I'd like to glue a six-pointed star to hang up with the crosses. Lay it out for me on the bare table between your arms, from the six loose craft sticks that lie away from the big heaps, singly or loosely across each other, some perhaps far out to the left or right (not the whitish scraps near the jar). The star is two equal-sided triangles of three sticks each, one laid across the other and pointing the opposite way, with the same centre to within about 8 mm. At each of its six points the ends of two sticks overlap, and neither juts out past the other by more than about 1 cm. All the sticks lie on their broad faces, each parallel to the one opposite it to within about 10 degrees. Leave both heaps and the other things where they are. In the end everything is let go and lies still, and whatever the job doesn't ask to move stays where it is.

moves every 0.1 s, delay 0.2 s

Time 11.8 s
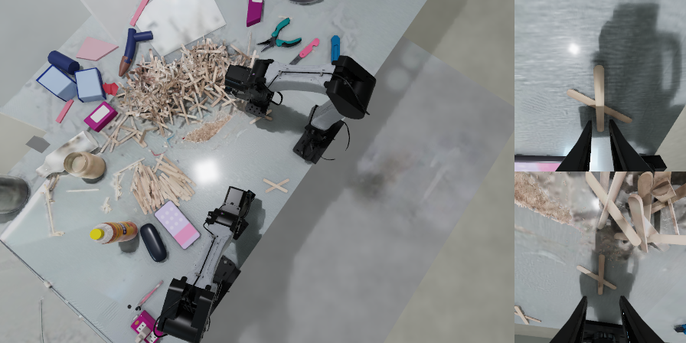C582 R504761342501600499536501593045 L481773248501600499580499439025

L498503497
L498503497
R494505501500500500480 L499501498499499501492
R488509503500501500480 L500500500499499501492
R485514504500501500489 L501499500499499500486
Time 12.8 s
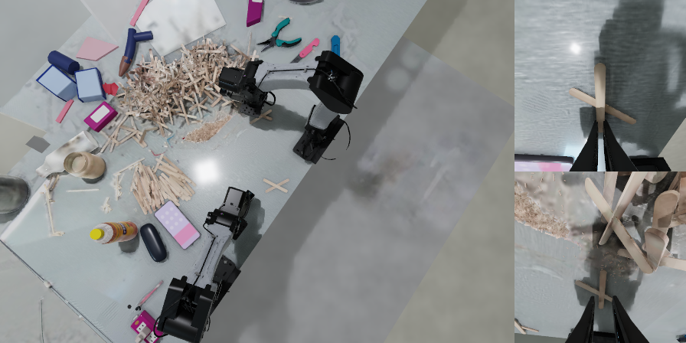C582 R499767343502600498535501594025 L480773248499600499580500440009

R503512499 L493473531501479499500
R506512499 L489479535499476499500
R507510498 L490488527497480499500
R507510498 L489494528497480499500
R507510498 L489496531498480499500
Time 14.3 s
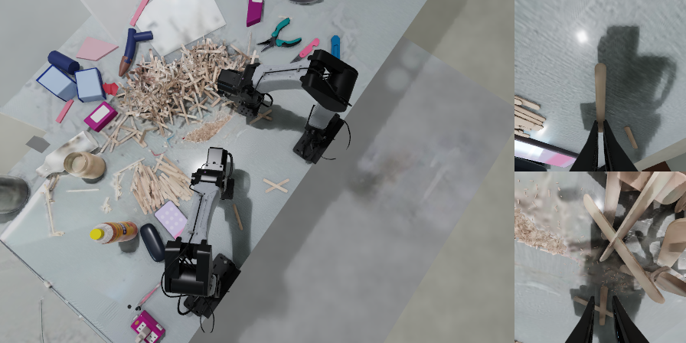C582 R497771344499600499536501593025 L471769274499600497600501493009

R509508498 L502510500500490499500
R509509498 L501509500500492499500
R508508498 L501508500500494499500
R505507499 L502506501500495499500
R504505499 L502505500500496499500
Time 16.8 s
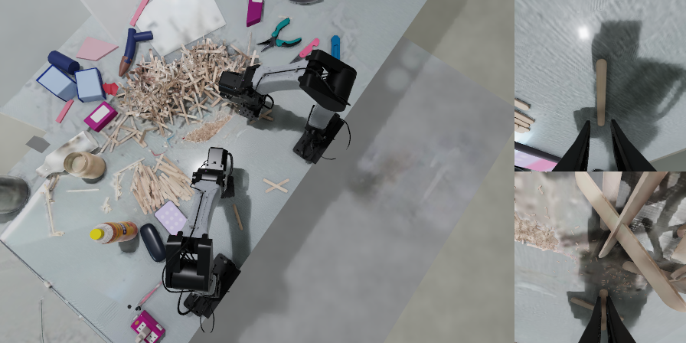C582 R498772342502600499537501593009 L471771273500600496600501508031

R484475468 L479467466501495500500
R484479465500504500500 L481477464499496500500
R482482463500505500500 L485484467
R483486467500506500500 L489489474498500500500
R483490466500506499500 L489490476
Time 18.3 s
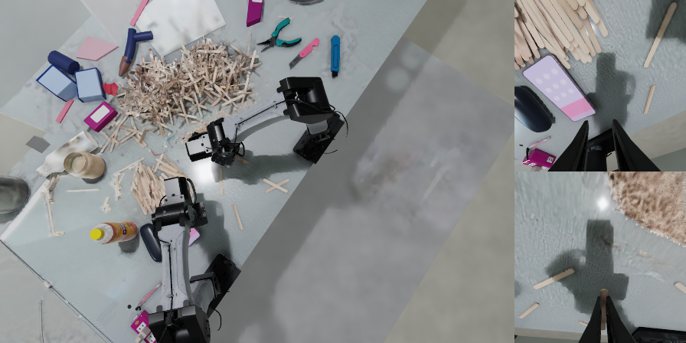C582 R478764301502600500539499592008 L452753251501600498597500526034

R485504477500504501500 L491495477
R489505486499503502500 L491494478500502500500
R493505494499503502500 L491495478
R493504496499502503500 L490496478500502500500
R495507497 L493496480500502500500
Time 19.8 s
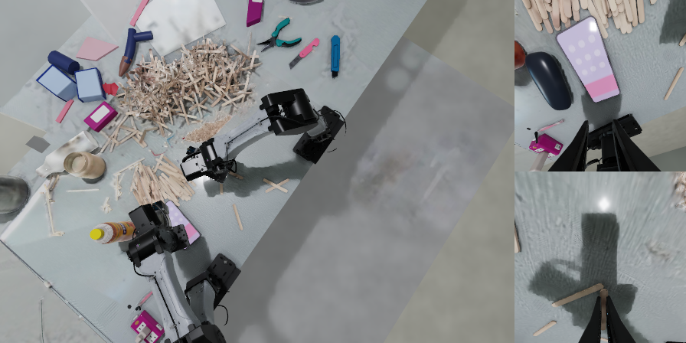C582 R473771292501600500544500590008 L441749235502600498594499534034

L503499496
L503500496
L503500496
L503500496
L502499497
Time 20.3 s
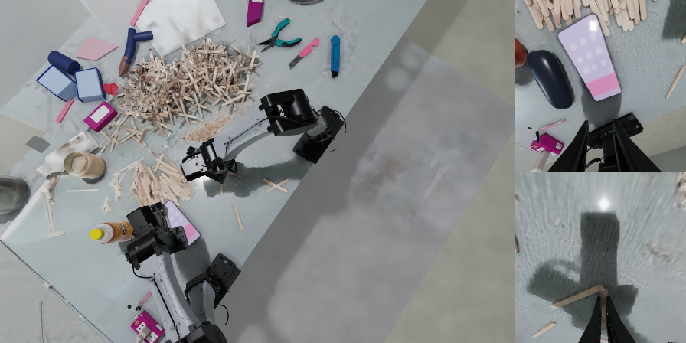C582 R473771292501600500544500590008 L440749234502600498594499533034

hold
hold
hold
hold
hold
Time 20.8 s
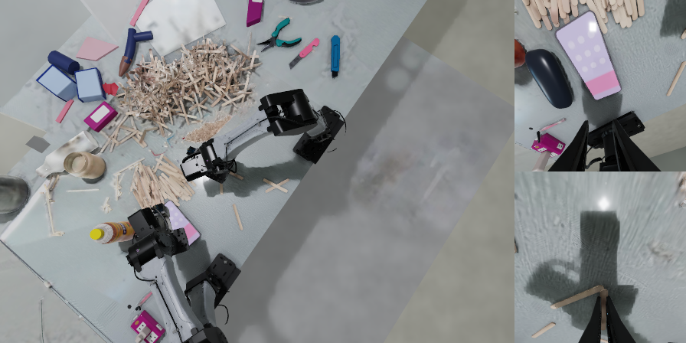C582 R473771292502600500544500590008 L441749233501600499595499531034

hold
R499499498
R498499496
R498499496
R498498497
R497497499
R497497499
R497497499
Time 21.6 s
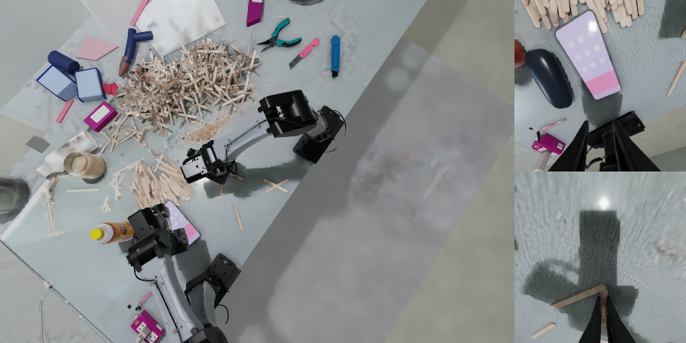C582 R473772291502600500543499590008 L441749233501600499595499531034

R498498499
R498498500
hold
hold
hold
hold
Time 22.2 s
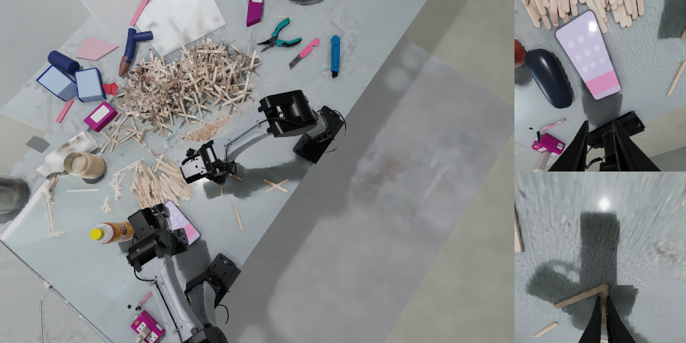C582 R473771290501600500543500590008 L441749233501600499595499531034

hold
R501500501500500500518
R501500501500500500518
R501500501500500499512
hold
hold
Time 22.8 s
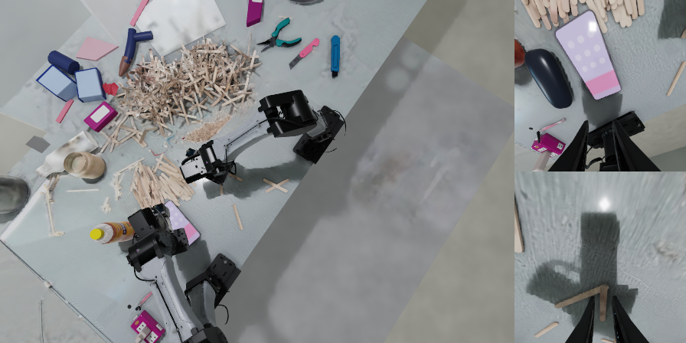C582 R472771290501600499543500590025 L441749233501600499595499531034

hold
R500494500
R500488500
R508480498500500500511
R517474497500500500511
R531473493500500500506
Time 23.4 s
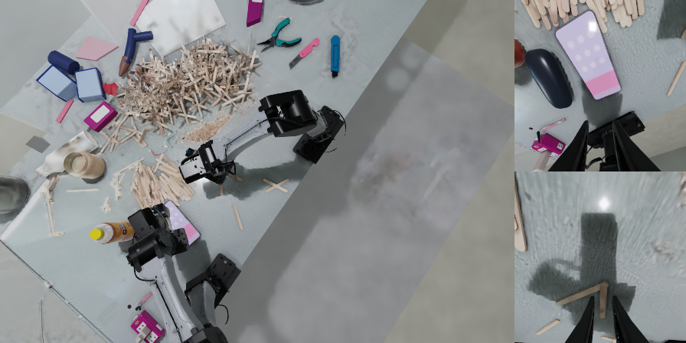C582 R472770290502600500543499590028 L441749233501600499595499531034

R540473490
R548479491
R536488496
R536493496
R538495495
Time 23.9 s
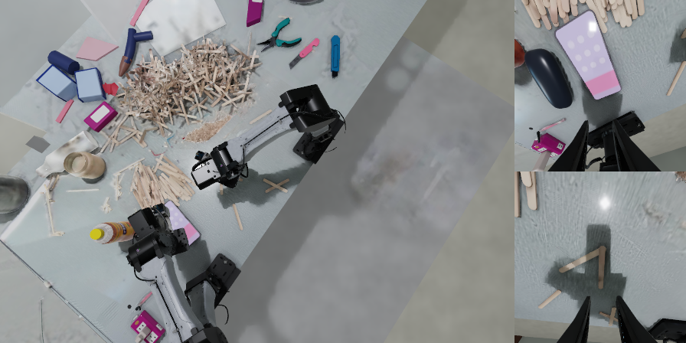C582 R483761286501600500541500591036 L441749233501600499595499531034

R547494492
R533493494
R532495495499503501500
R534499495500503501500
R540501494
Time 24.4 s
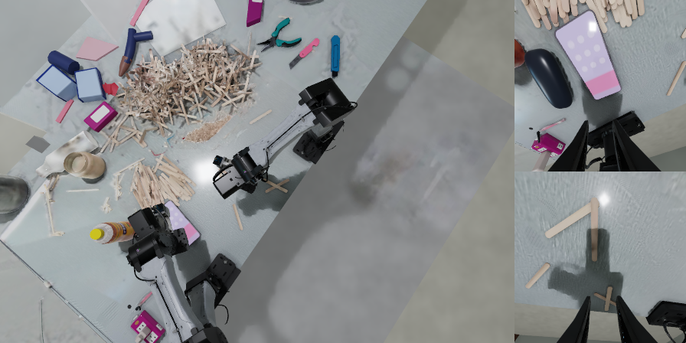C582 R497759283502600500541499591036 L441749233501600499595499531034

R533499493
R525500496499504501500
R521502499499504501500
R520504499500503500500
R517503498
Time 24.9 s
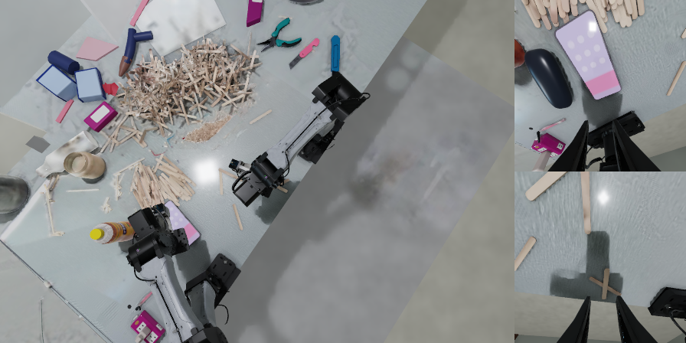C582 R509759280502600501541499591036 L441749233501600499595499531034

R513503498
R511502498
R508502499
R505504499
R503507501
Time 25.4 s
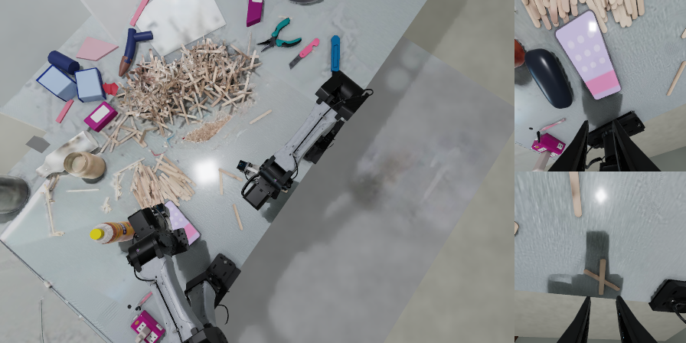C582 R514760279503600502543497590036 L441749233501600499595499531034

R502509501
R502507500
R501504499
R501503499
R502502500
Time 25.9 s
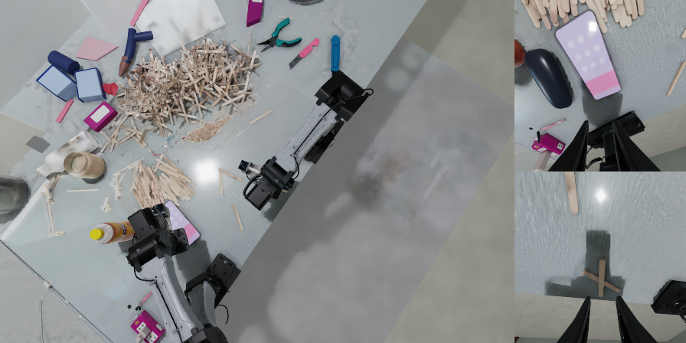C582 R515762279503600502543498590036 L441749233501600499595499531034

R502502501
R502502501
R502501500
hold
hold
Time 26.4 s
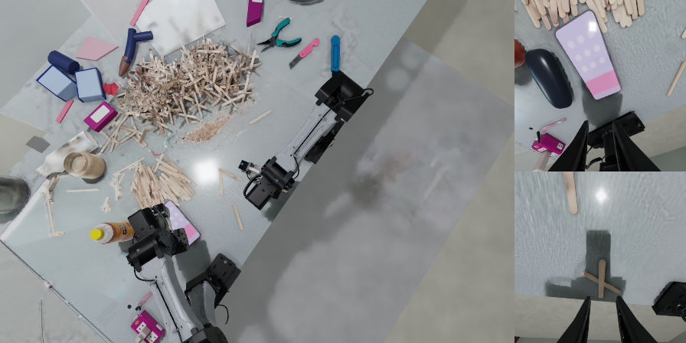C582 R515763280502600501544498590036 L441749233501600499595499531034

hold
hold
hold
hold
R493507504500501500488
R486513507500501500488
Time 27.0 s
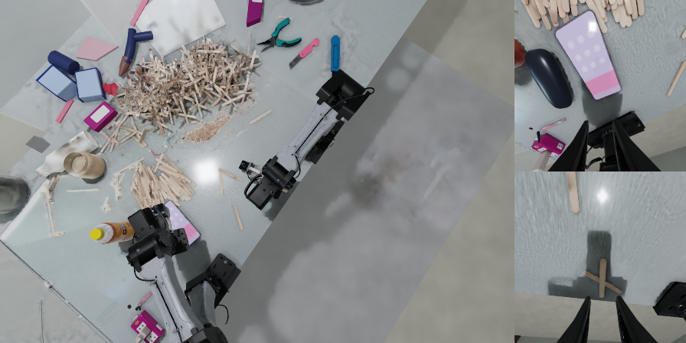C582 R515762279501600500544499590036 L441749233501600499595499531034

R483516509500501500493
R486519506
R492519502
R495516500
R496514500500499500500
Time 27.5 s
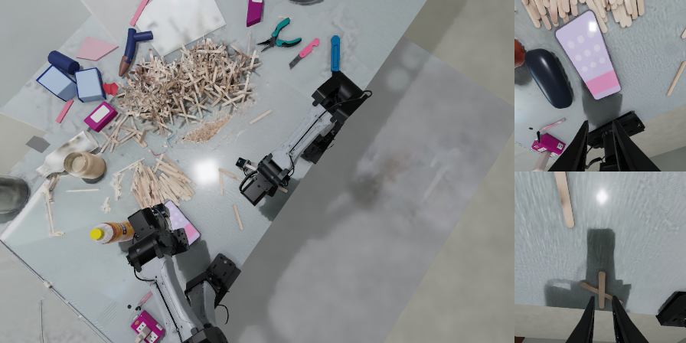C582 R512766281501600500546500589025 L441749233501600499595499531034

R496513500
R497511501
R497510501
R497509501
R497510501
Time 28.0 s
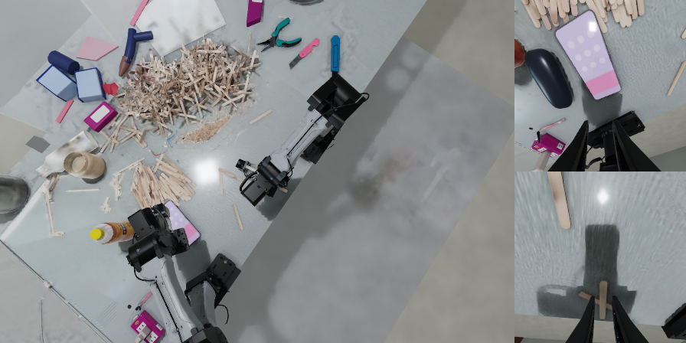C582 R512770281501600499545500589025 L441749233501600499595499531034

R498512502
R498510503
R498507503
R498505502
R498504502
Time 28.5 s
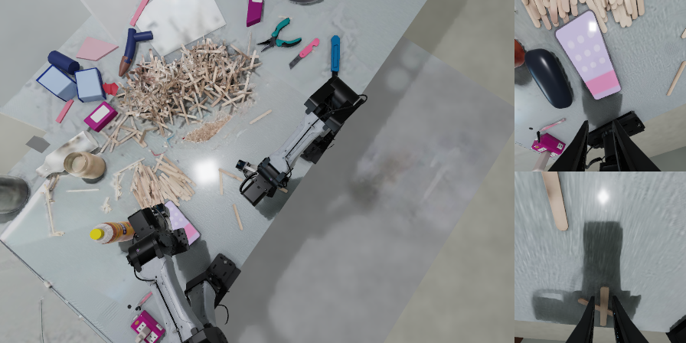C582 R512773281500600499545501589025 L441749233501600499595499531034

R498504503
R499504503
R499503502
R499502501
hold
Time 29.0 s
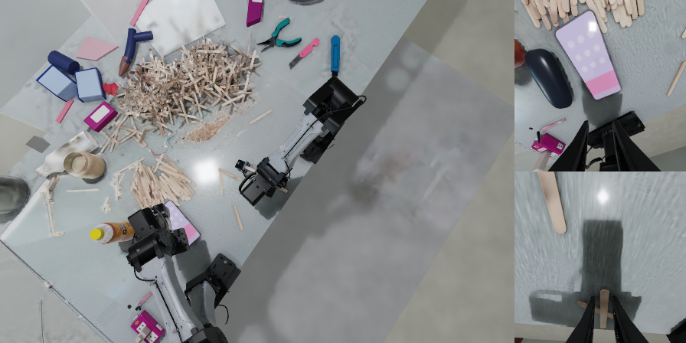C582 R511773281501600500545500589025 L441749233501600499595499531034

hold
R500501500500500500492
R500500500500500500492
R500500501501500499486
R501500501501501499490
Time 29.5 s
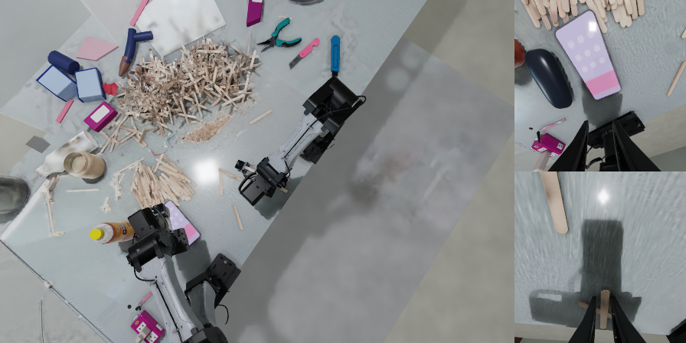C582 R511773281501600499545500589019 L441749233501600499595499531034

R501494501
R501488502
R494479500501494499500
R486470497500487500500
R476468494499480501500
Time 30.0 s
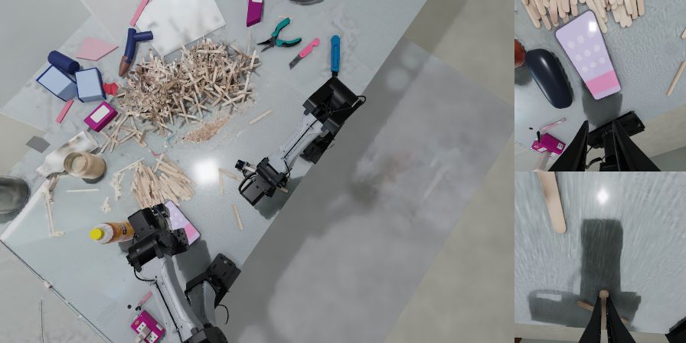C582 R511773281502600500544499590008 L441749233501600499595499531034

R473473494500475500500
R472482496502473499500
R471488497503471498500
R470491496502471498500
R468491495501470499500
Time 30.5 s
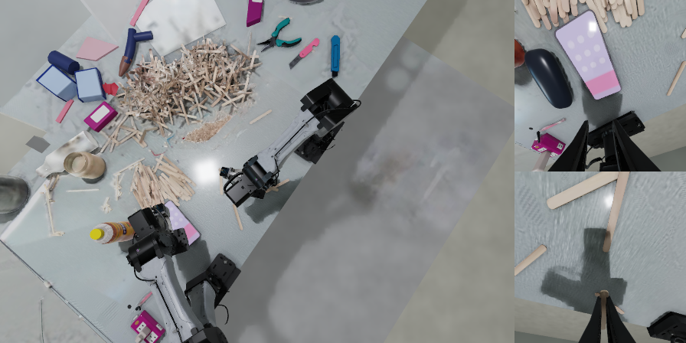C582 R500764278500600499524501597008 L441749233501600499595499531034

R467493494501470499500
R467495493501470499500
R467498493501470499500
R468499494501471500500
R479498496501478500500
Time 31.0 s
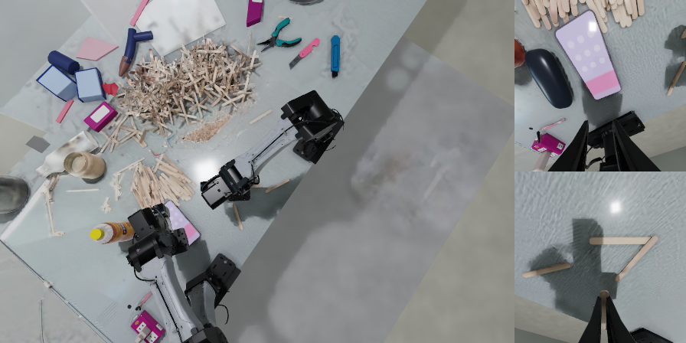C582 R486763276501600500491500600008 L441749233501600499595499531034

R481501497500480500500
R483503497500481500500
R481505496500482500500
R485503496500487500500
R491503496500486500500
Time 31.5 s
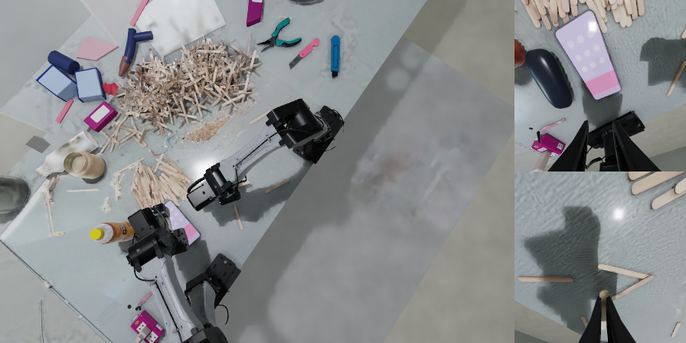C582 R477765274502600500465500594008 L441749233501600499595499531034

R495503497500486501500
R496505497499486501500
R496505497499488501500
R497507498499490501500
R499510499500492500500
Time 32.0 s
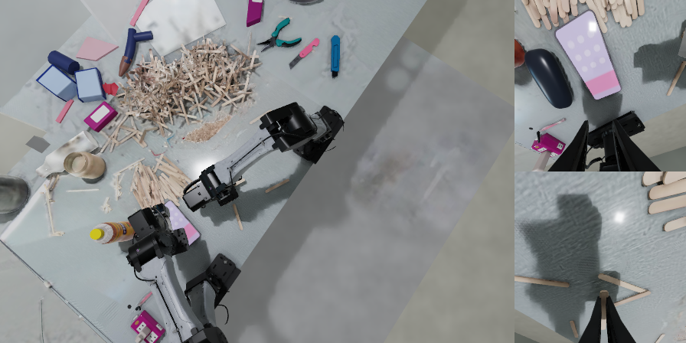C582 R475767274502600501451500587008 L441749233501600499595499531034

R500509499500494500500
R499509499500496500500
R499507499
R499505499
R499504499
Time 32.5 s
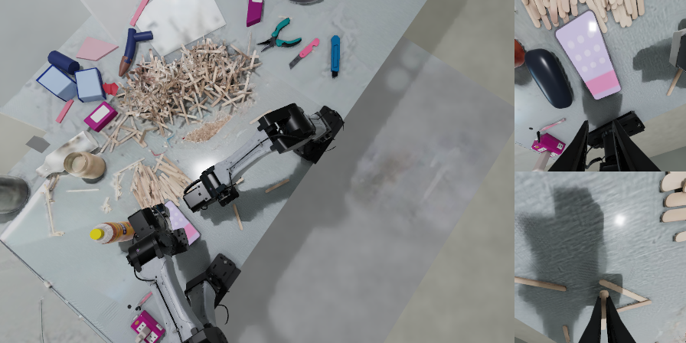C582 R475770274501600500444500583008 L441749233501600499595499531034

R500503499
R500503500
hold
hold
hold
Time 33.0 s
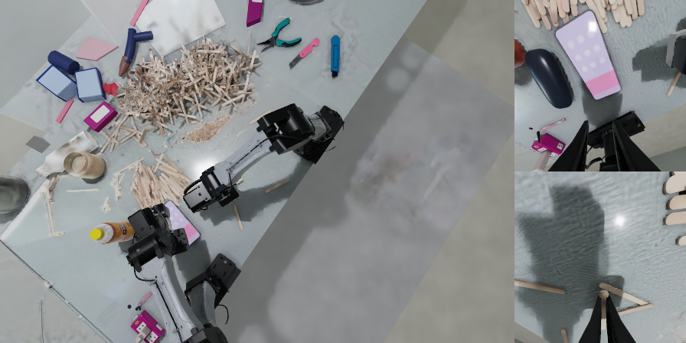C582 R474771273501600500443500582008 L441749233501600499595499531034

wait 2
R501500498
R501500496500501499500
R501500496
R500499497
R499497497
R499495497
R499495496
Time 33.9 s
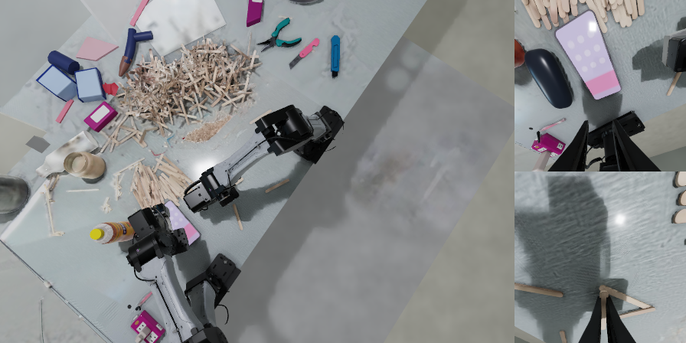C582 R475772274502600501443500582008 L441749233501600499595499531034

R499495496
R499495497
R499496498
R500497499
R500498500
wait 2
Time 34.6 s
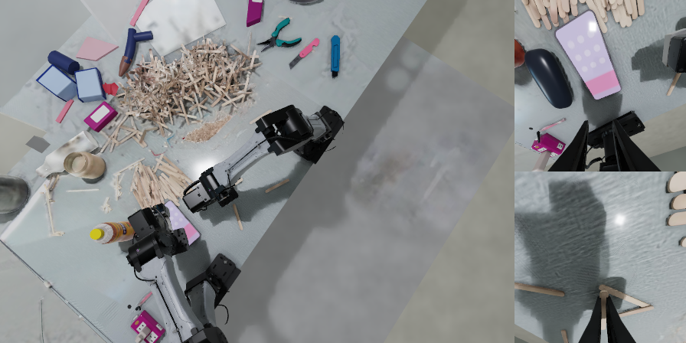C582 R474771273502600501444500583008 L441749233501600499595499531034

hold
R499499499500500501518
R499499499500500501518
R499499499500500501512
hold
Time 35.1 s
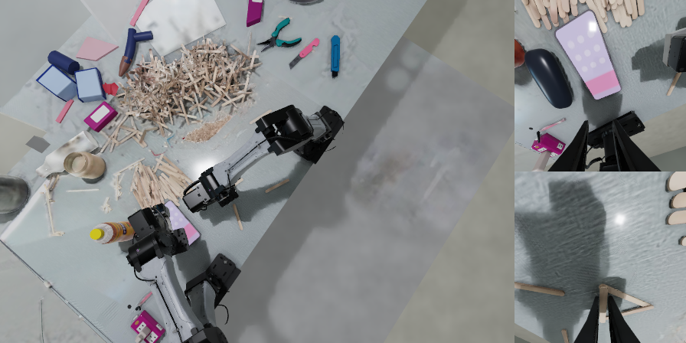C582 R474771273502600501444500583020 L441749233501600499595499531034

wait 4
R500493499
R500487499
R509479500499501500506
R518473502500501500506
R533474504500502500500
R544479507
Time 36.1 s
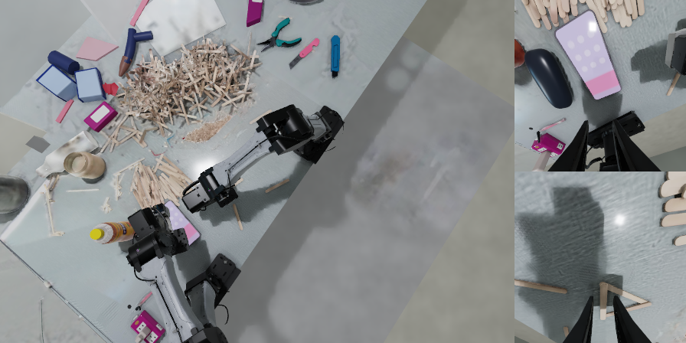C582 R474769273501600500444500583030 L441749233501600499595499531034

R553488511501503497500
R540495510502503497500
R538498509501504498500
R539501508501504499500
R547502509501503499500
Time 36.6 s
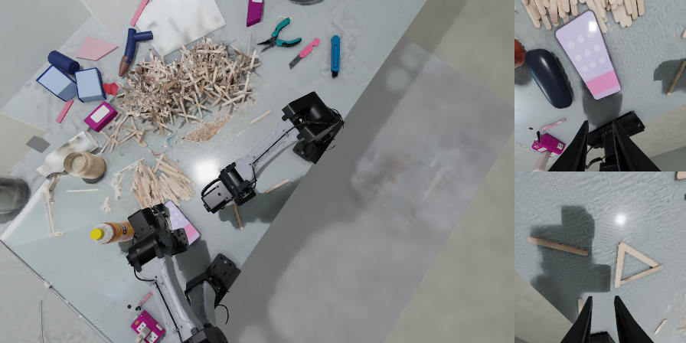C582 R488761273500600500445500584031 L441749233501600499595499531034

R535500506
R532502505499504500500
R534507506499504500500
R543511507500504500500
R534508505500503500500
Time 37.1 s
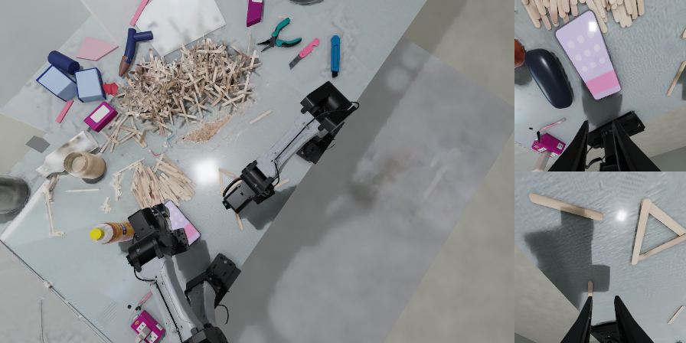C582 R503761275501600501447500585031 L441749233501600499595499531034

R527510503499505501500
R521513503499506501500
R523517505500505500500
R515517504500504500500
R506517502499504501500
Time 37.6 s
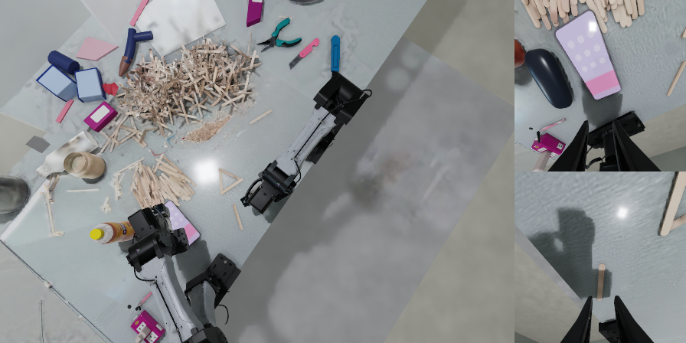C582 R517764277502600501449500586031 L441749233501600499595499531034

R501516500498504501500
R501515501499503501500
R501515501
R502516502
R502517503
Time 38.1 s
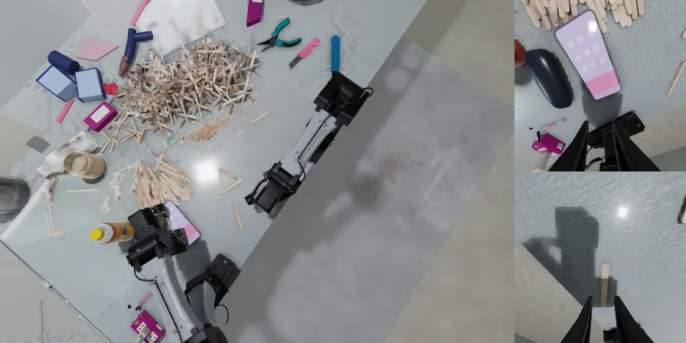C582 R519768277500600500452500588031 L441749233501600499595499531034

R503517504
R503513504
R503510504
R503508504
R503508505
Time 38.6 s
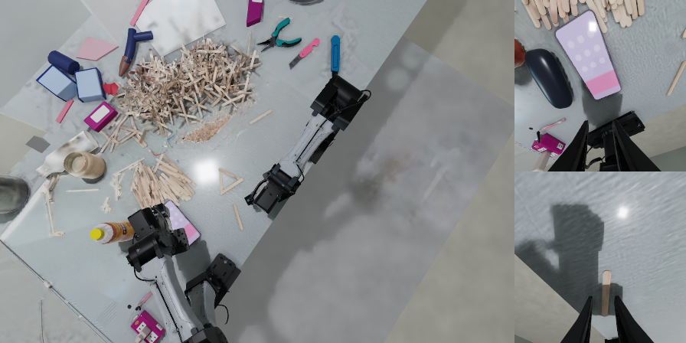C582 R519772277500600499453501588031 L441749233501600499595499531034

R504508506
R504506505
R502503503
R501502501
R501502501
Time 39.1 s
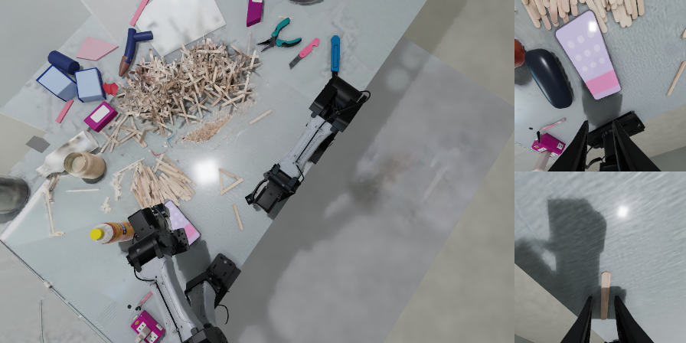C582 R519773277501600500453500588031 L441749233501600499595499531034

R500501501500500499485
R500500500500500499485
R500500500501500499482
R500500501501500500490
R500494501
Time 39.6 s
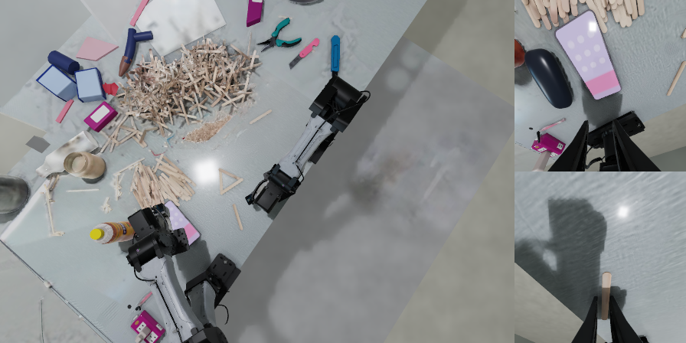C582 R519773277501600500453501588014 L441749233501600499595499531034

R499488501
R493478502
R485469503500498500500
R471466504
R462469508500497501500
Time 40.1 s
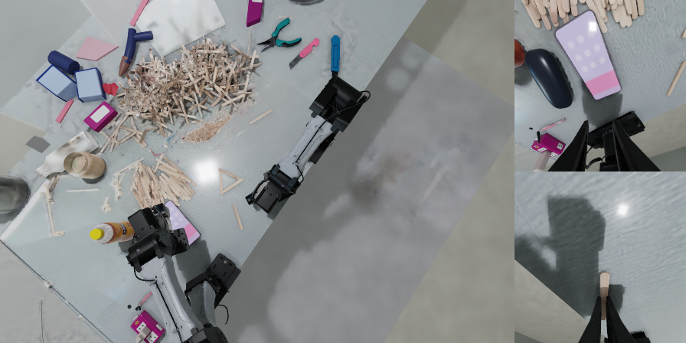C582 R519771277502600501453500588009 L441749233501600499595499531034

R466476510501496500500
R466484512502494499500
R464490513502493498500
R465491513502494498500
R462492510501494499500
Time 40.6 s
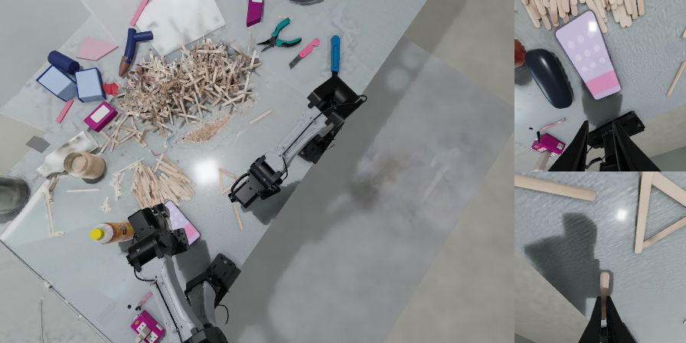C582 R505763279500600499453501588009 L441749233501600499595499531034

R461493510501493500500
R463494509501494500500
R461497510501494500500
R460499511500494500500
R462500510500494499500
